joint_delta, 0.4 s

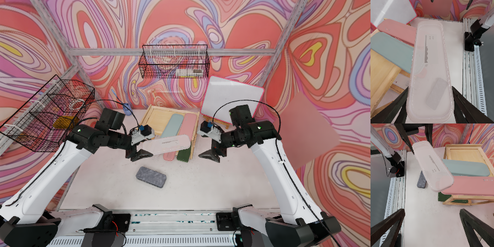R joints 11 76 85 -75 -45 -56, 237 -134 300, 16 76 -64, 98 -20 0, 93. L joints -24 76 83 -64 36 44, 244 93 277, 16 -71 -69, -98 -21 -1, 69. Camera -50 -59 795, 63 0 -77, -1 -100 0

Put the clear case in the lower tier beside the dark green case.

R527531575405473446500 L497511527453553558459
